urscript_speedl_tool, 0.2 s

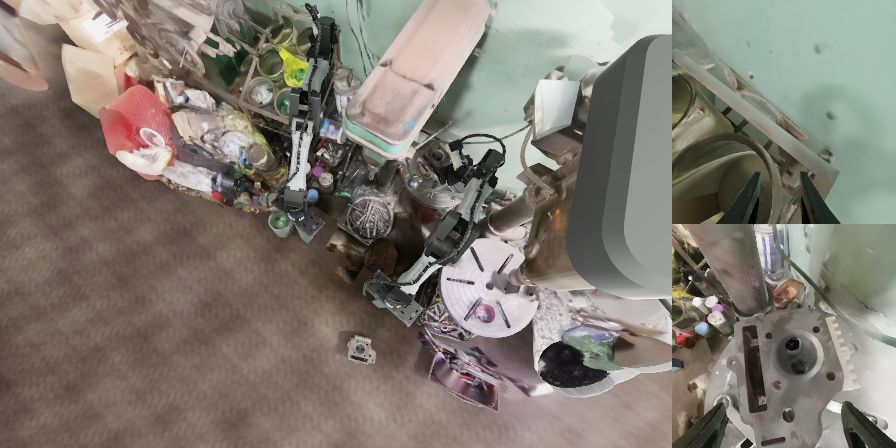R 393 1092 505, -34 69 63, 89 2 46, 81. L -57 1051 1062, -11 38 92, 94 -25 22, 28. Camera 1680, 0 97 25, 100 0 0

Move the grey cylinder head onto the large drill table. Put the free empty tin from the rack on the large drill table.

speedl(in_tool([-0.039, 0.014, -0.014, 0.28, -0.40, -0.35]), a=5) # right
rq_move(36) # right
speedl(in_tool([-0.049, -0.008, 0.070, -0.02, -0.01, 0.00]), a=5) # left
rq_move(181) # left
